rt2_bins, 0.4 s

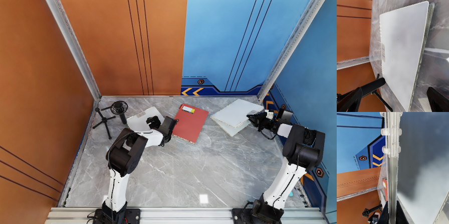R 506 -400 85, 74 53 -41, -33 -24 -91, 9. L 462 176 60, 73 44 -52, -42 -31 -85, 94. Camera -111 77 890, 63 0 -77, 0 -100 0

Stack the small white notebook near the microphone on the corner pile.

0 127 129 127 129 128 129 245 133 131 126 129 128 127 1
